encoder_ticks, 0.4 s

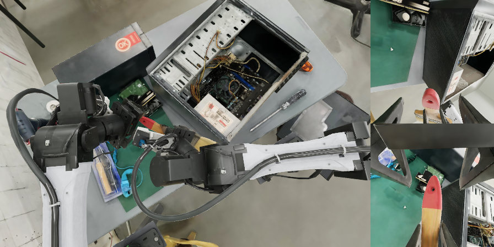R joints 64 94 83 -43 39 10, 271 17 235, 76 15 -63, 49 -78 39, 24. L joints -27 105 109 -73 29 -53, 327 55 245, 7 -56 -82, 34 -76 55, 70. Camera 157 11 796, 17 -10 -98, -52 -86 0
2781,3119,2997,1554,2489,2158,24,1743,3245,3283,1216,2375,1442,70

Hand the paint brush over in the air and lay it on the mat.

2781,3119,2997,1554,2489,2158,0,1732,3245,3248,1241,2391,1442,70
